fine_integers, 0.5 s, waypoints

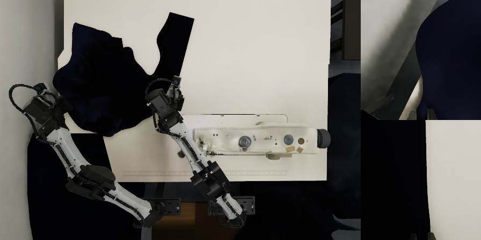R 512 87 14, 59 -16 -79, -27 -96 -1, 9. L 481 580 19, 50 27 -82, 46 -89 -1, 9. Camera 406 78 993, -2 -2 -100, -1 -100 2
51209,8750,1445,28728,-4034,9890,905,48095,58048,1932,-27810,-6763,-8668,903

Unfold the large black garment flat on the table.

51102,8027,5117,28550,-3588,10110,0,48171,58018,3359,-27612,-7153,-8755,0
